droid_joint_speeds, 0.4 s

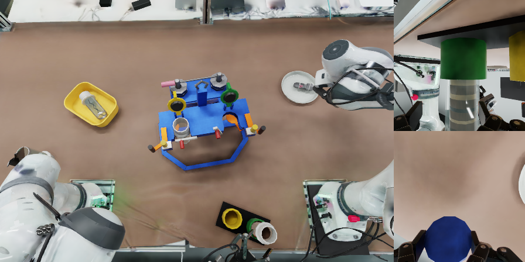R joints 65 -4 -55 -146 -50 121 -75, 404 -591 145, -6 -62 -79, 85 38 -36, 62. L joints -112 46 -9 -102 103 103 31, -137 -179 103, 67 -72 -19, 73 68 0, 76. Camera -14 30 934, 33 2 -94, 0 -100 -2

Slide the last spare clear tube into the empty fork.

[0.10, -0.31, 0.12, -0.09, 0.12, -0.30, -0.17, 0.73, -0.06, -0.16, -0.06, -0.18, -0.06, -0.06, -0.03, 0.10]
